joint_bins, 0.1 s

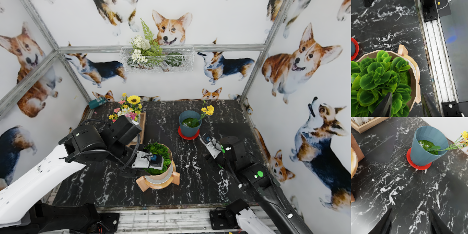R joints 22 44 48 -48 -1 -18, 227 -205 205, 65 30 -70, 59 -77 23, 50. L joints -51 79 94 -80 19 47, 135 42 280, -1 -52 -86, -98 19 -10, 40. Camera -60 -50 794, 64 -1 -77, -2 -100 0

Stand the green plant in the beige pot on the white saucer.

128 128 128 128 128 128 136 132 126 128 126 125 127 112
